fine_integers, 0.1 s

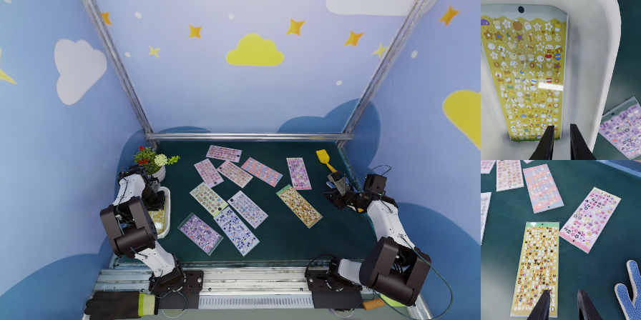R 304 -322 151, 61 44 -66, 58 -82 -1, 28. L 268 417 75, 1 -8 -100, 20 -98 8, 17. Camera -123 65 893, 64 -1 -77, 0 -100 1
30431,-32177,15075,-25273,-7952,-11343,2815,26846,41701,7538,30419,3062,46,1722

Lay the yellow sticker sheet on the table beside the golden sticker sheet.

30431,-32181,15077,-25282,-7947,-11361,2766,26963,41719,7121,30298,2955,18,1626
